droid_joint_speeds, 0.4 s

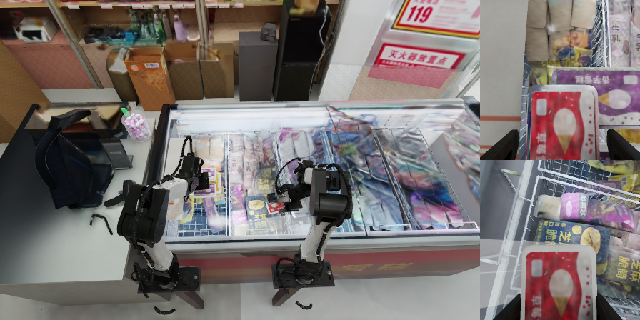R joints -8 106 51 -39 -30 -113, 275 -183 -6, 0 51 -86, 97 21 12, 60. L joints -13 97 46 -5 -7 -12, 380 165 34, 56 0 -83, 2 -100 1, 79. Camera -182 -7 991, 57 -2 -82, -3 -100 0

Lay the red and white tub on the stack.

[0.00, -0.33, 0.11, -0.29, 0.00, 0.00, 0.39, 0.01, -0.29, 0.13, -0.31, 0.02, 0.02, 0.15]
